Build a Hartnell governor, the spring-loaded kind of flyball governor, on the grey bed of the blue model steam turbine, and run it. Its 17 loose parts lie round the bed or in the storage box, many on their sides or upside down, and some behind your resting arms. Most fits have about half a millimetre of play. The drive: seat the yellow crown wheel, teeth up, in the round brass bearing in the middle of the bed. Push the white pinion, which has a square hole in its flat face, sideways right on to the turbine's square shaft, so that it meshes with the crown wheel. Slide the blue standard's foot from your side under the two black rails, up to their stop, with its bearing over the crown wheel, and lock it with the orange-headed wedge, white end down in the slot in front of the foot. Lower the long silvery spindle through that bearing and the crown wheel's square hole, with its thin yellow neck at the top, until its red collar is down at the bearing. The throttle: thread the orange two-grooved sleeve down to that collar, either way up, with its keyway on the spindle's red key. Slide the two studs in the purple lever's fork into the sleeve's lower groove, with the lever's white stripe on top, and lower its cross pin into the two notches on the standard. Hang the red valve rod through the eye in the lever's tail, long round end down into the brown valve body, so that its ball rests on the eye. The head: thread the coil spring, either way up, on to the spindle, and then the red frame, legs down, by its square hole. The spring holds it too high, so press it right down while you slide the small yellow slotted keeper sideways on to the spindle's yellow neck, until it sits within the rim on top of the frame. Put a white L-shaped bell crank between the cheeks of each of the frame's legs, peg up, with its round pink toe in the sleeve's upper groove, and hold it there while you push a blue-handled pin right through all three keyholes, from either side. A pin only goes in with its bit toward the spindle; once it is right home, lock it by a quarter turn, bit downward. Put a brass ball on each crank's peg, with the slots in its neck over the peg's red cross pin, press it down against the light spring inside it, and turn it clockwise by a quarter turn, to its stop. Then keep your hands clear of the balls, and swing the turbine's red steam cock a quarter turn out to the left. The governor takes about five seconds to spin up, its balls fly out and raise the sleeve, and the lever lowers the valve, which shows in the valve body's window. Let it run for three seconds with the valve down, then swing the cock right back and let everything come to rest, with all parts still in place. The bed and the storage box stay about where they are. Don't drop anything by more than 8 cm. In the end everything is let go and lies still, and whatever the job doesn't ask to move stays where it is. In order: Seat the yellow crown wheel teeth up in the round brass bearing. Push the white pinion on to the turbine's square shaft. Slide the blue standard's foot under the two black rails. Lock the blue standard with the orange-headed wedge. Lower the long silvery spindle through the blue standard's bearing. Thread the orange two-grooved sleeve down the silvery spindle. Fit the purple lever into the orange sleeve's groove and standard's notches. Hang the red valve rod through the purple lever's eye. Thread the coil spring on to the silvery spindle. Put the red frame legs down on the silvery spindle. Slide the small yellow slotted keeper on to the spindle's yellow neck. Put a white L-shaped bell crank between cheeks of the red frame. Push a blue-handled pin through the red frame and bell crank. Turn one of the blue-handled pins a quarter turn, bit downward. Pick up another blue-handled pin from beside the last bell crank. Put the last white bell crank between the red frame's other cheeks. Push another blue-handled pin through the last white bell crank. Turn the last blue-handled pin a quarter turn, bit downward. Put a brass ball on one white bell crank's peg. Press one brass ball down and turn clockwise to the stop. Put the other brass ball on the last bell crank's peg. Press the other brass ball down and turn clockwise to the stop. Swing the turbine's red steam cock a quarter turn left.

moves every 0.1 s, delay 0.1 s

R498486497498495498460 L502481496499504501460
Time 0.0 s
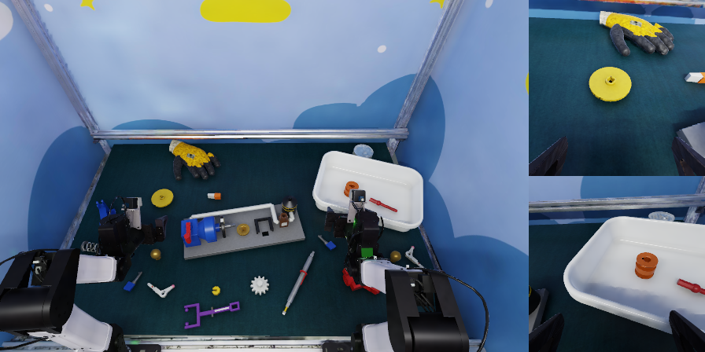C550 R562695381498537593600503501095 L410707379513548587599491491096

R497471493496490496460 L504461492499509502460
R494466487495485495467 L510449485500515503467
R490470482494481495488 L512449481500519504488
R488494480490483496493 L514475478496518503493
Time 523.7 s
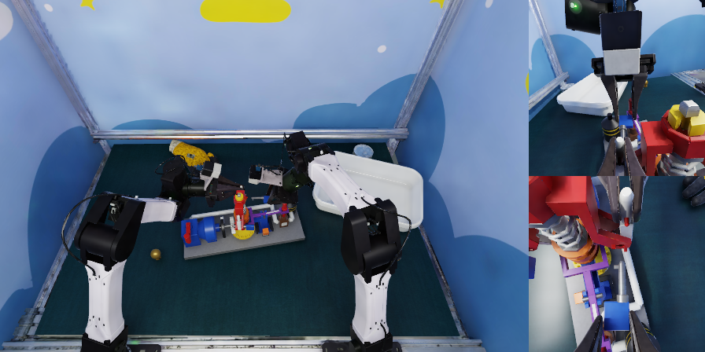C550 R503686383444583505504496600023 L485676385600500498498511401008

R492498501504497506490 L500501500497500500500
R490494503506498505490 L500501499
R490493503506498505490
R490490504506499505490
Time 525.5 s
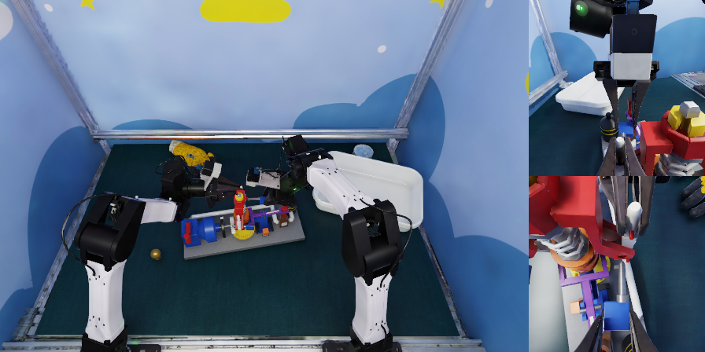C550 R500687383440580508503492600023 L485676385600500498498508400008

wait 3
R501499500
R500498500
R500498500
R500498500
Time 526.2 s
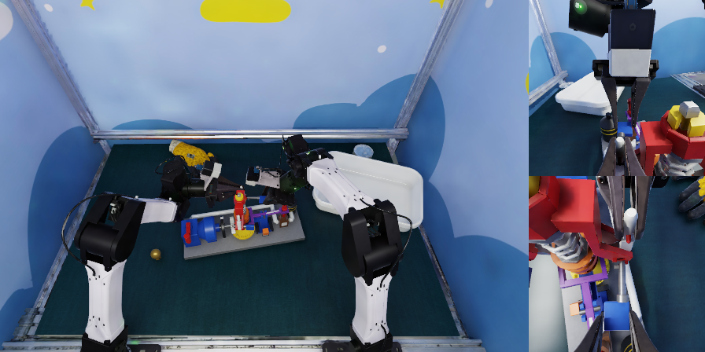C550 R500686383440579508503492600023 L485676385600500498498508400008

R500499499
R499500499498500499490
R499500499497500499490
R498501498496500499490
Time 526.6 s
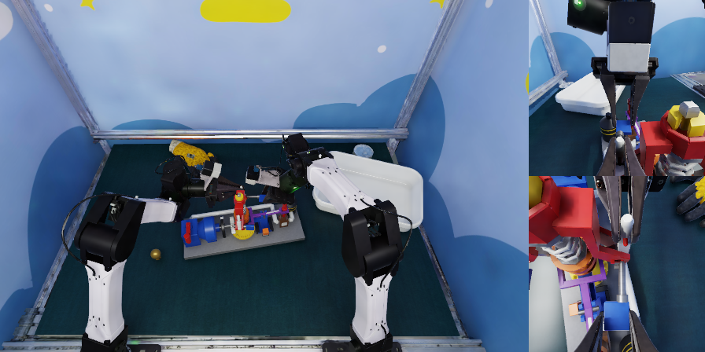C550 R499685384439579509503491600023 L485676385600500498498508400008

R500507497495500499490
R500510497495500499490
R500511498495499499490
R500511498495499499490
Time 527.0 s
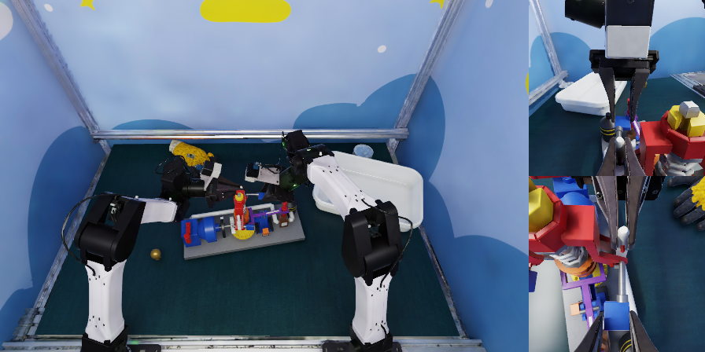C550 R499683384439579509503491600023 L485676385600500498498508400008

R500511499496500499490
R500511499497500499490
R500508499
R500505499
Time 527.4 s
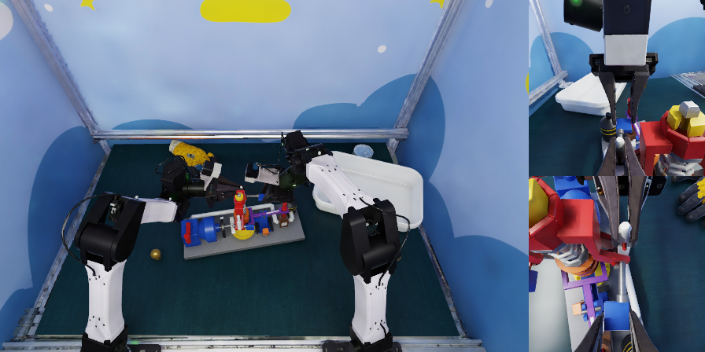C550 R499684383440580506503494600023 L485676385600500498498508400008

R500504499
R500504499
R500504499
R500504499
R500503500
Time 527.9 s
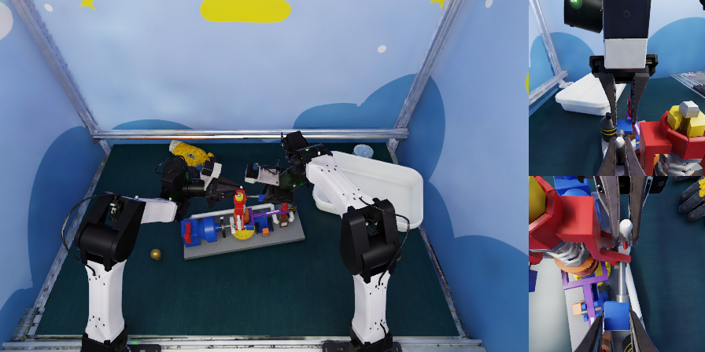C550 R499685383440580506503495600023 L485676385600500498498508400008

hold
R499496502
R499496502
R500496501
R500496501
R500496501
R500497501
R500497501
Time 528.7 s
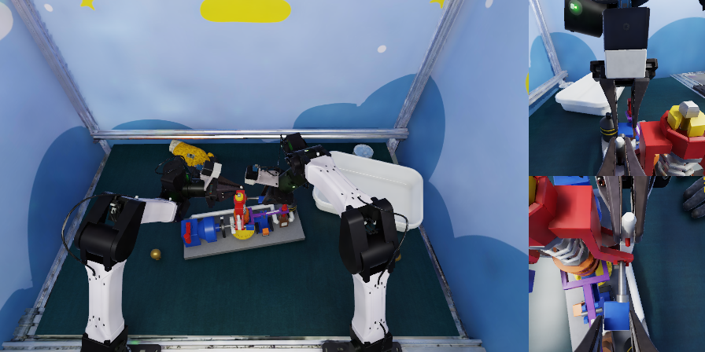C550 R499686383440580505503496600023 L485676385600500498498508400008

R500497501
R500497501
R500497501
R500497501
R501496501499500501490
R502496502498500501490
R501497501496500500490
R501501499494500500490
R499501499495500501490
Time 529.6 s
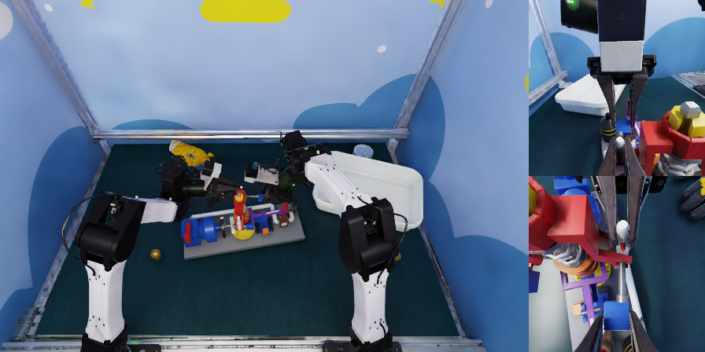C550 R499685384441580505503496600023 L485676385600500498498508400008

R499501498496500501490
R499502499497499502490
R499502499497499502490
R499502499498499502490
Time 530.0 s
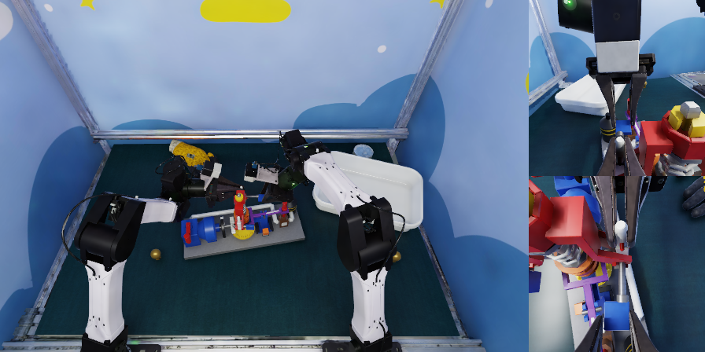C550 R499685383441581503503498600023 L485676385600500498498508400008

R499502499
R499502499
R499502499
R498501499
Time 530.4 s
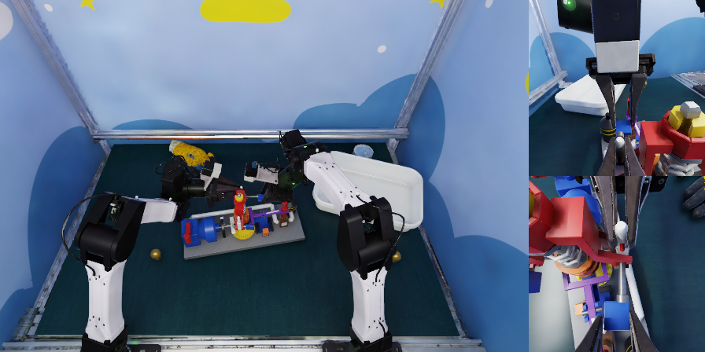C550 R499685383441581503503499600023 L485676385600500498498508400008

hold
hold
hold
hold
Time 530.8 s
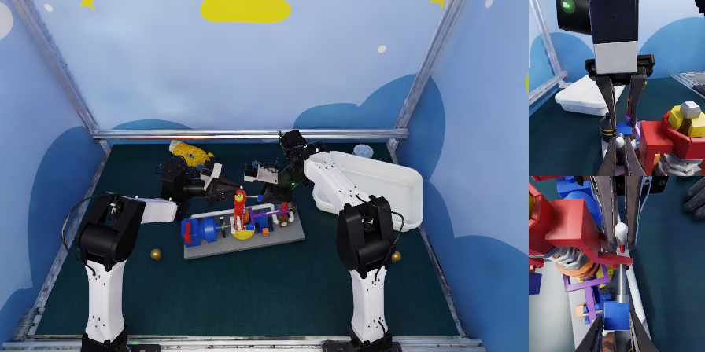C550 R498685383440580502503500600023 L485676385600500498498508400008

hold
R500501499
hold
R501502500
R501502499
R501502499
R500502499
R500502499
R500502499
R500502499
R500502499
R501502499
hold
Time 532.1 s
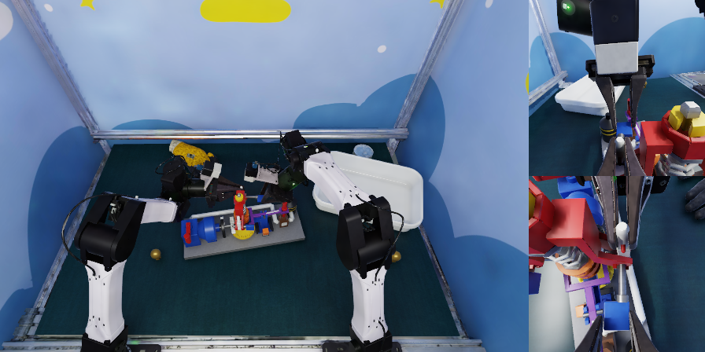C550 R498685383439580501502500600023 L485676385600500498498508400008

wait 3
R501501501
hold
R500501501502501499490
R499501501
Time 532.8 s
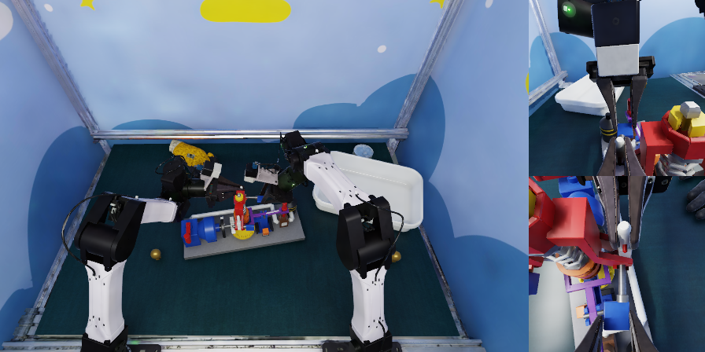C550 R498686383439579501502500600023 L485676385600500498498508400008

hold
R499497502
R498496501
R497496501503501499490
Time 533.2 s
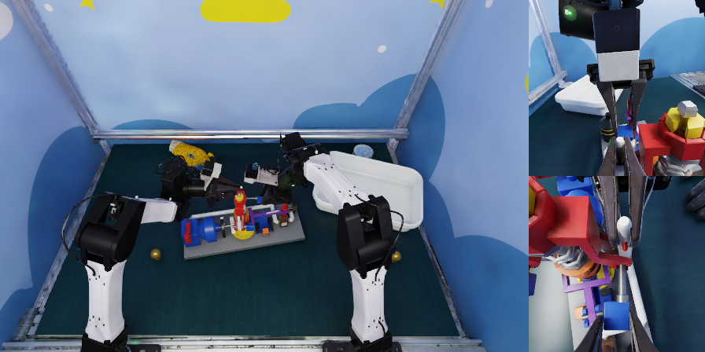C550 R498687383439579501502500600023 L485676385600500498498508400008

R496497501503501499490
R495496501503501499490
R495496501
R496496501
R497496500
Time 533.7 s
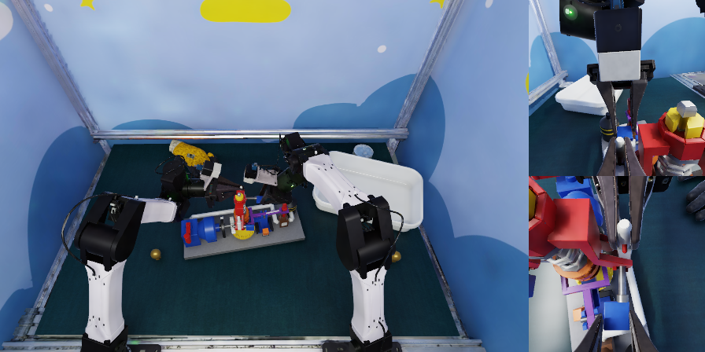C550 R497687383438579502502499600023 L484676385600500498498508400008

R498497500
R498497500
R498497500
R499497500
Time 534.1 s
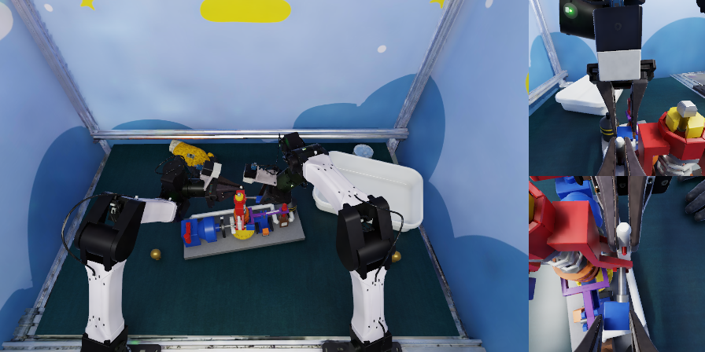C550 R497687383439579502502499600023 L484676385600500498498508400008

R500498501
R502499501
R503499501
R503499501
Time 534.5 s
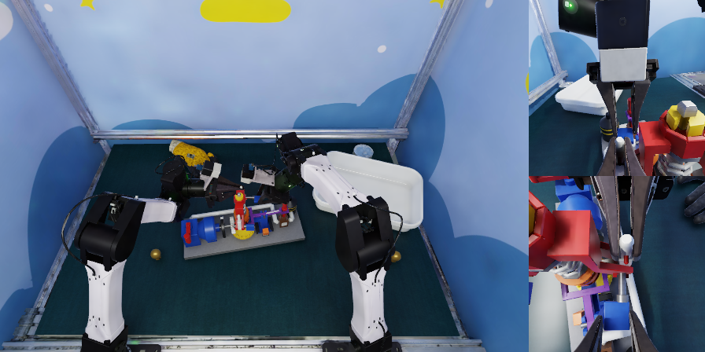C550 R496686383439579503502498600023 L485676385600500498498508400008

R503499501
R503499501
R503499501
R503499501
R502500500
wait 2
R499500500499500500490
R498500500
R497500500498500500490
R496499501
R496499502
R494500502
R493501502
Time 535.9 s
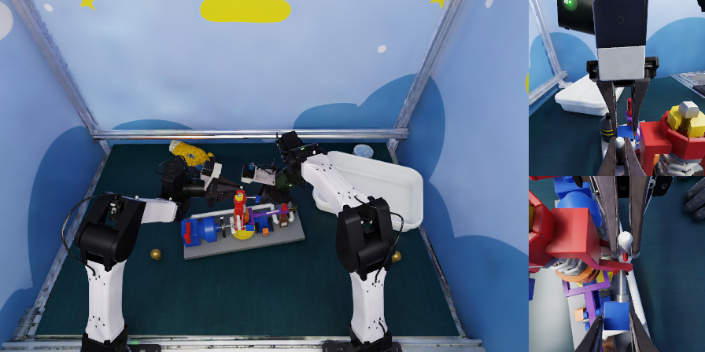C550 R497686383441581504504498600023 L485676385600500498498508400008

R491501502
R490501502
R489501502
R488501502499498502490
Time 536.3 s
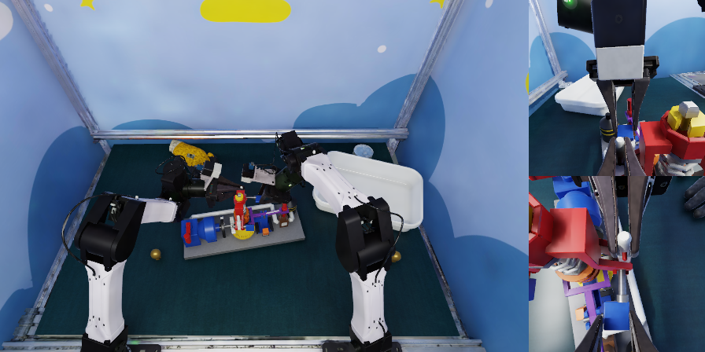C550 R497685383442581504504499600023 L485676385600500498498508400008

R487502502499498503490
R485502502499498503490
R484502502499498504490
R483502502499497504490
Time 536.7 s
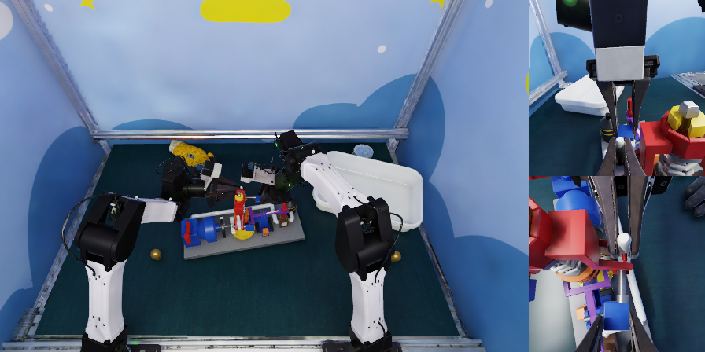C550 R497685383443582504505499600023 L485676385600500498498508400008

R482502503499497504490
R481502503500497504490
R481502503500497504490
R482502502500497505490
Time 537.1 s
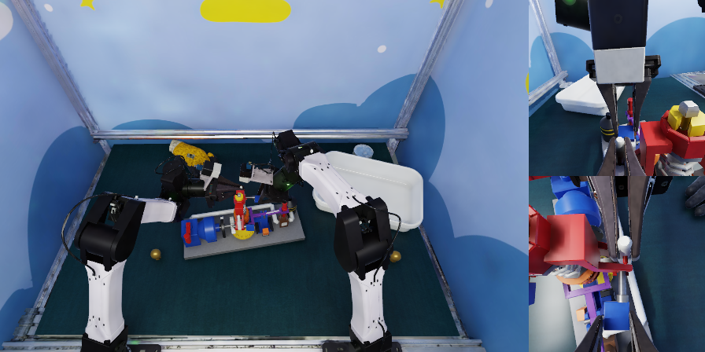C550 R496685383444582504505499600023 L484676385600500498498508400008

R483502503500497505490
R483502503500497505490
R483502503500497505490
R483502503500497505490
R485502502500497505490
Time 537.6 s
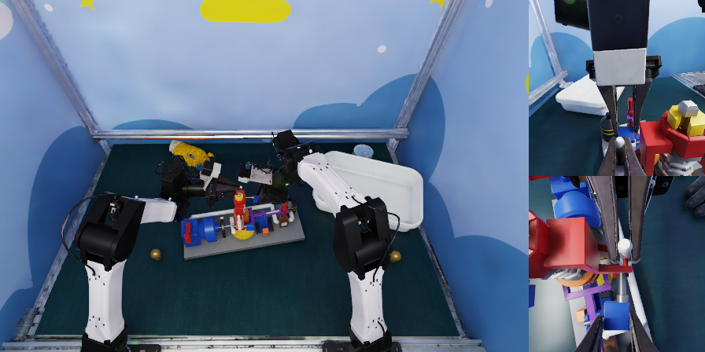C550 R495685383444583504505499600023 L484676385600500498498508400008

R487501501500497505490 L502500498
R500500500500500500490 L503499498
R500500500 L503499498
L503499498
